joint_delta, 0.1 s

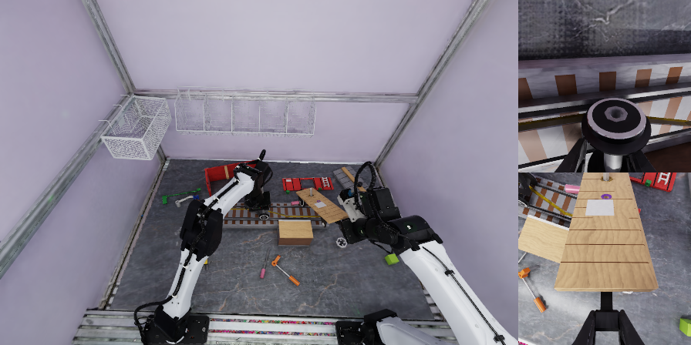R joints 16 67 69 -62 -2 -5, 268 -222 217, 46 17 -87, 35 -94 0, 20. L joints -29 135 119 -68 12 -31, 407 42 62, -1 -24 -97, 4 -97 24, 33. Camera -51 50 859, 64 1 -77, 3 -100 1

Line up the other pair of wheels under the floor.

R500500500500500500480 L504480553428488506501
